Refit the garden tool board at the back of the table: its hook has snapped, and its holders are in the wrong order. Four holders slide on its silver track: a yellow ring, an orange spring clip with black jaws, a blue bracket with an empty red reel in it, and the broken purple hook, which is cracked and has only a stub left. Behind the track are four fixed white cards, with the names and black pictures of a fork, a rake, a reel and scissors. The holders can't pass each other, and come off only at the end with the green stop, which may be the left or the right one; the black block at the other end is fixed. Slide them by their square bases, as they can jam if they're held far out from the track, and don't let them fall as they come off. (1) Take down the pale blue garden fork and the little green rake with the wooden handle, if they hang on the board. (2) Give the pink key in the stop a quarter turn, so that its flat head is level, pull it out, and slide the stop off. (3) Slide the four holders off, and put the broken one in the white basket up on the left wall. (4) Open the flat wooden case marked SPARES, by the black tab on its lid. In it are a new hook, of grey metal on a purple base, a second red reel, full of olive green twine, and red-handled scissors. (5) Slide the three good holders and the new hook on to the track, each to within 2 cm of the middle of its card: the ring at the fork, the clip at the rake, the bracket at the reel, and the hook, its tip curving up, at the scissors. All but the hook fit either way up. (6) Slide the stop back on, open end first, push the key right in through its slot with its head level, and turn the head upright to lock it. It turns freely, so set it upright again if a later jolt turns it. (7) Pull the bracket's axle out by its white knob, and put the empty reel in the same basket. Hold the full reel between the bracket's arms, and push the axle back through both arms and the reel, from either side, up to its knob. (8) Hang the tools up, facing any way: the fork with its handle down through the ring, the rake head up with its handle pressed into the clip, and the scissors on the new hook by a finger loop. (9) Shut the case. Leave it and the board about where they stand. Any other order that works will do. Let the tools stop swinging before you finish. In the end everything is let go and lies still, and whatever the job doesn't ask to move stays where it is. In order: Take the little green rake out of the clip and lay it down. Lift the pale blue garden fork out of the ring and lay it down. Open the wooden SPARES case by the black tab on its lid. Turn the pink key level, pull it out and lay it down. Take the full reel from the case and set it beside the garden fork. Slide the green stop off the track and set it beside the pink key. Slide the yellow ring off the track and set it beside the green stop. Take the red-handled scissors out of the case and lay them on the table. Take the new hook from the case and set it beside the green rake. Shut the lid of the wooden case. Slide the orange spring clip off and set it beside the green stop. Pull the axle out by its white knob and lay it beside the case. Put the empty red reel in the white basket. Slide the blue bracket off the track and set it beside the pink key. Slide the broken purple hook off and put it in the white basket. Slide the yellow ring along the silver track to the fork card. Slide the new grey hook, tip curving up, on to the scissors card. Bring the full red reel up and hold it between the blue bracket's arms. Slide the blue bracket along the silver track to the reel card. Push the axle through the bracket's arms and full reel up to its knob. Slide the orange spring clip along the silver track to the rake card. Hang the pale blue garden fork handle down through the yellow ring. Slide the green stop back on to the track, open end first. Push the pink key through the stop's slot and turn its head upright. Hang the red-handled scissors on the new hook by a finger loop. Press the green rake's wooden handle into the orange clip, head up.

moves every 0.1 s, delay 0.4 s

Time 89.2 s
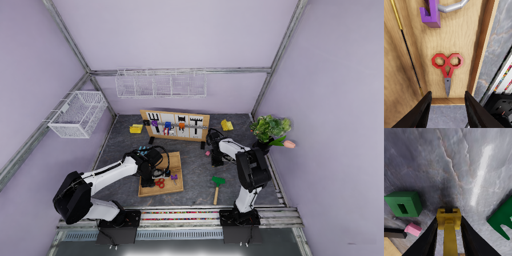C551 R529719356497600498497498400038 L438711324501600503513503401057

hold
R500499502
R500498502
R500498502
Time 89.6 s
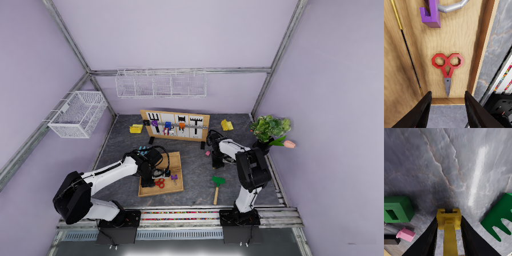C551 R530720353498600494496494400038 L438711324501600503513503401057

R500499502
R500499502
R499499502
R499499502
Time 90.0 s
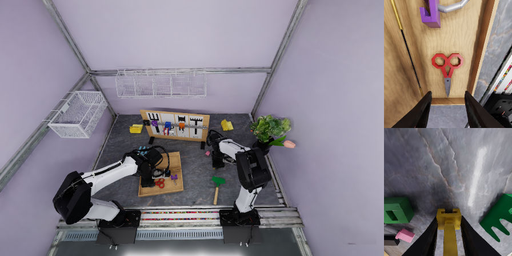C551 R531720353499600494496494400038 L438711324501600503513503401057

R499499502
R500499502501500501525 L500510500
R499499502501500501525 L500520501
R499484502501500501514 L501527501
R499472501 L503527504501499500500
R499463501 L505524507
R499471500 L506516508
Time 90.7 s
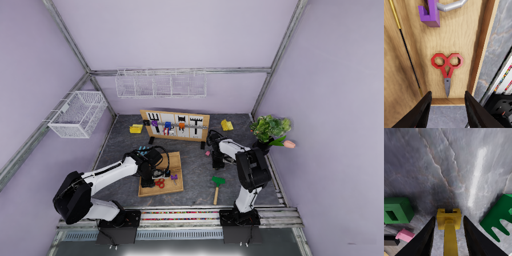C551 R531720353499600494496494400055 L438712323501600503513503401057

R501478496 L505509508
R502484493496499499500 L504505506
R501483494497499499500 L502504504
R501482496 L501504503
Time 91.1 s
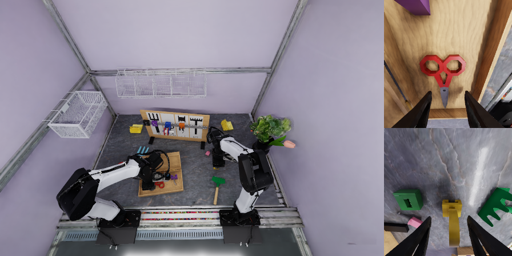C551 R530714355498600496496496400062 L437719322500600501513501401057

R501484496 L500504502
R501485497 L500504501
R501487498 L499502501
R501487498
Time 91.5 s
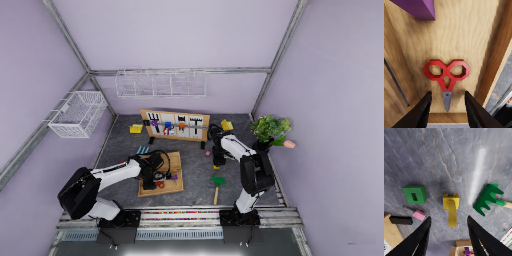C551 R530707354498600496497495400062 L438721324502600503513503401057

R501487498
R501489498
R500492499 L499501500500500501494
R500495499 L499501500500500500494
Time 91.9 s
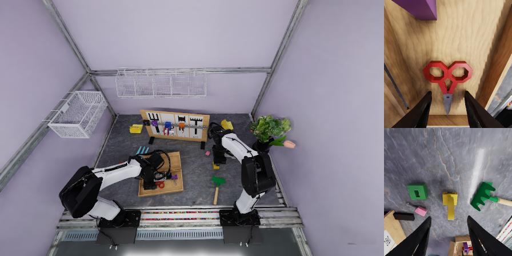C551 R531704354499600495497495400062 L438721324501600503514503401057

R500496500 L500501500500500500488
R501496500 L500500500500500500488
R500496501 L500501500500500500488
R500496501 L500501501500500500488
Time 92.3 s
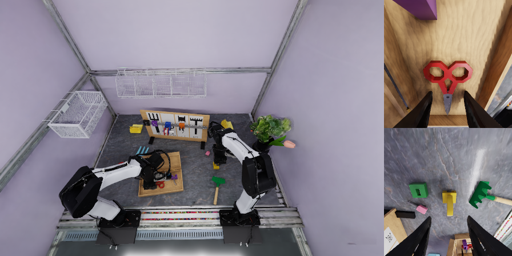C551 R531702354499600495497495400062 L438721324501600503514503401053

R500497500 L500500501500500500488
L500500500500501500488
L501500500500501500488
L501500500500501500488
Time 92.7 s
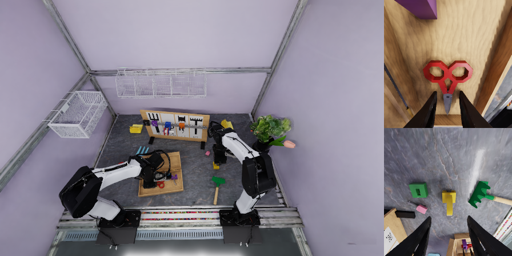C551 R531701354499600495497494400062 L438721324501600503514503401036

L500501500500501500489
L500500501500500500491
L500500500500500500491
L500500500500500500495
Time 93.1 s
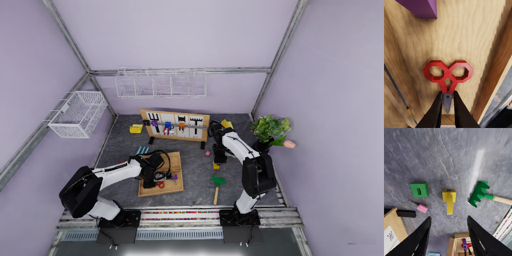C551 R531701354499600495497495400062 L438721324501600503514503401018

L500500500500500500495
L500500500500500500494
L500500500500500500504
hold
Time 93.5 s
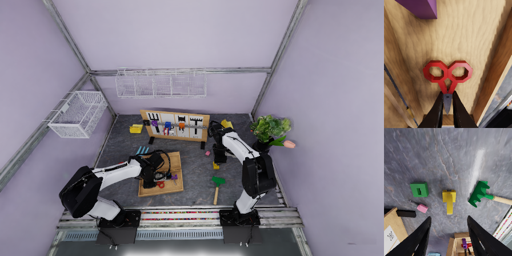C551 R531701354499600495497495400062 L438721324501600503514503401016

hold
L500490500
L500480500
L500458500
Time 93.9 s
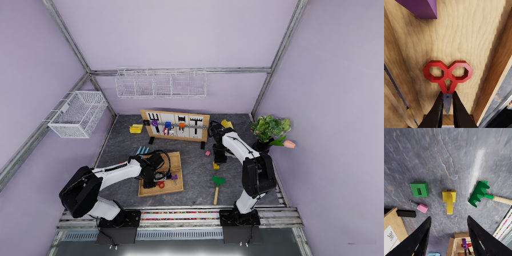C551 R531701354499600495497495400062 L438721324501600503514503401016

L501437501
L488441497502495499500
L470458487500490500500
L463479479496489502500
L458491477495487503500
L458496478496486502500
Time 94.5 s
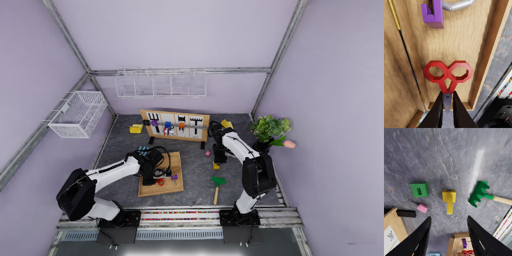C551 R531701354499600495497495400062 L439714325501600503514503401016

L456497479497485501500
L456497482498485501500
L457500484499486500500
L459502485498487500500
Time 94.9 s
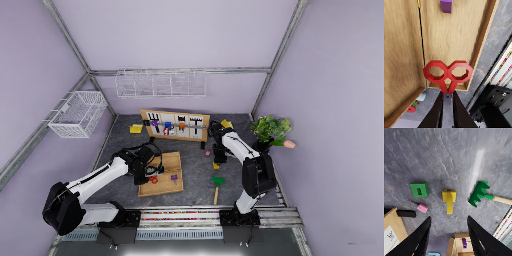C551 R531701354499600495497495400062 L429705322501600505526504404016

L459505487499488500500
L461507491499489500500
L463509493500490500500
L463510498501490500500
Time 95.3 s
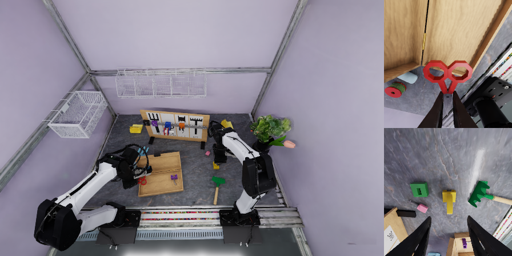C551 R531701354499600495497495400062 L416705318499600504543504410016

L464510501502491500500
L466510502502491500500
L476507503502495500500
L485510503
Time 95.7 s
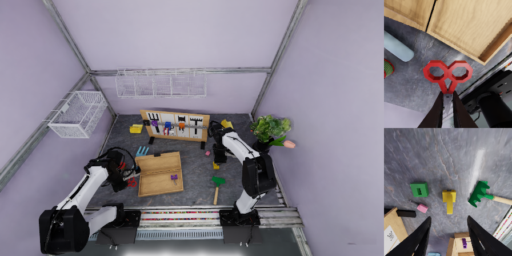C551 R531701354499600495497495400062 L400709314498600500561501421016

L491513503502501501500
L494515502
L494512502502499501500
L494508504503499501500
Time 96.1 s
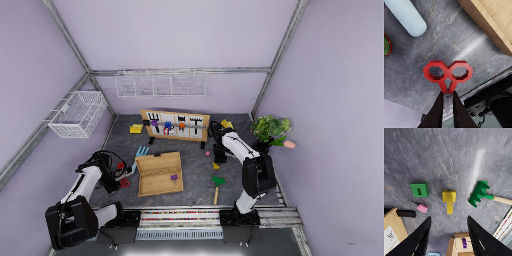C551 R531701354499600495497495400062 L390713313498600500571501430016

L495504503
L498504503
L499504502
L500506500
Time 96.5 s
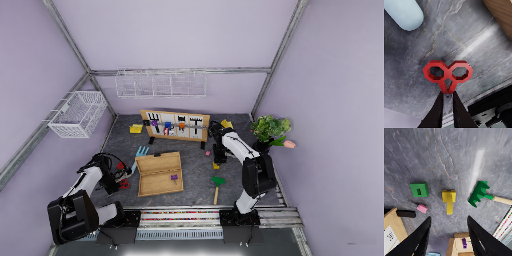C551 R531701354499600495497495400062 L388718313498600499571501430016

L500507500
L500505501
L499501501
L499498502
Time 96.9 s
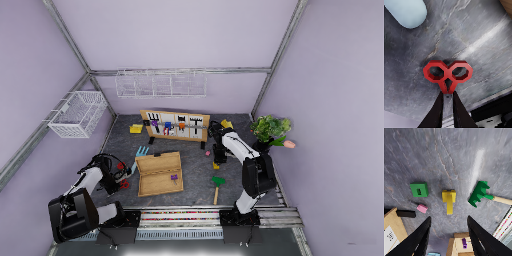C551 R531701354499600495497495400062 L388720313497600501572503430016

L500498501
L500498500
L500498499
L500498499
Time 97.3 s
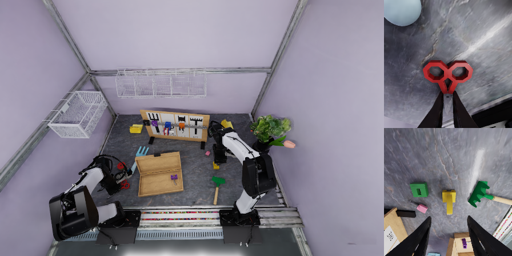C551 R531701354499600495497495400062 L388723313497600501572503430016

L501498499
L501498499
L501498499
hold
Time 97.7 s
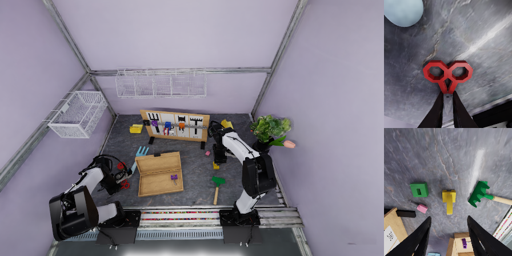C551 R531701354499600495497495400062 L387723314497600501571503430016

hold
hold
hold
hold
